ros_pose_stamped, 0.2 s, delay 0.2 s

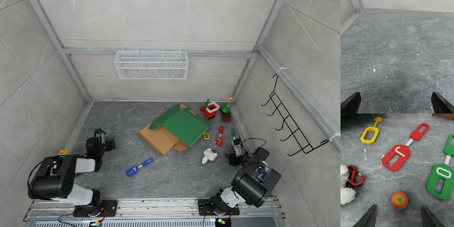R 274 -432 38, 72 21 -66, 28 -96 0, 57. L 361 339 56, 88 11 -47, 13 -99 0, 94. Camera -124 -42 876, 65 -2 -76, -1 -100 2
right_pose: {position: {x: 0.2740, y: -0.4321, z: 0.0383}, orientation: {x: -0.903, y: -0.129, z: -0.406, w: 0.058}}
right_gripper: {position: 0.0567}
left_pose: {position: {x: 0.3608, y: 0.3395, z: 0.0558}, orientation: {x: -0.856, y: -0.054, z: -0.514, w: 0.034}}
left_gripper: {position: 0.0944}

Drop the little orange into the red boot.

right_pose: {position: {x: 0.2882, y: -0.4300, z: 0.0259}, orientation: {x: -0.881, y: -0.130, z: -0.450, w: 0.064}}
right_gripper: {position: 0.0521}
left_pose: {position: {x: 0.3608, y: 0.3395, z: 0.0559}, orientation: {x: -0.856, y: -0.054, z: -0.514, w: 0.034}}
